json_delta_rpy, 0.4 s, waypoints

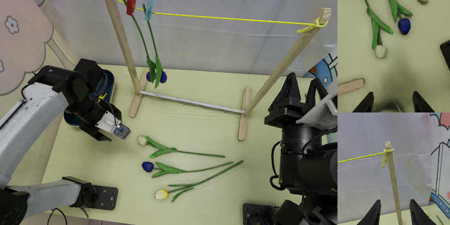R 266 -212 385, 99 -13 4, -13 -99 -11, 44. L 202 220 136, -16 -29 -94, -90 43 2, 56. Camera 54 5 718, 36 8 -93, 11 -99 -4

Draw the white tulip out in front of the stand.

{"right": {"position": {"x": -4.3, "y": 0.6, "z": -26.4}, "rotation": {"roll": -8.1, "pitch": 5.0, "yaw": -1.3}, "grip": 0.47}, "left": {"position": {"x": -0.2, "y": 0.0, "z": -0.2}}}
